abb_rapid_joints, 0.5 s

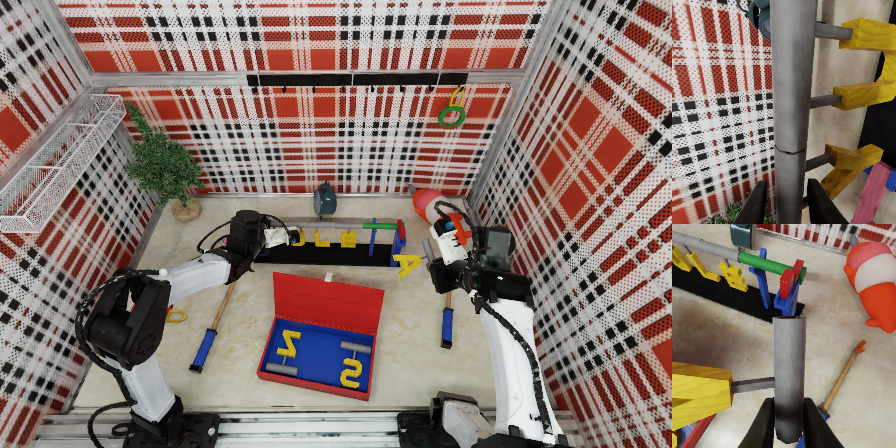R joints -10 62 61 -48 -21 -22, 298 -297 233, 66 25 -71, 34 -94 -1, 19. L joints -23 106 64 14 -15 81, 497 137 150, 89 -11 -44, -45 2 -90, 30. Camera -124 -61 882, 65 -1 -76, -1 -100 0
T_ROB_R: MoveAbsJ [-10.3,62.3,60.6,-48.5,-21.1,-22.1], vmax, fine, tool0;
T_ROB_R: g_MoveTo 18.6;
T_ROB_L: MoveAbsJ [-23.5,105.6,63.8,14.0,-14.6,80.5], vmax, fine, tool0;
T_ROB_L: g_MoveTo 29.6;

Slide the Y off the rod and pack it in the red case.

T_ROB_R: g_MoveTo 14.3;
T_ROB_L: MoveAbsJ [-23.5,105.7,63.8,14.2,-14.6,80.5], vmax, fine, tool0;
T_ROB_L: g_MoveTo 18.6;
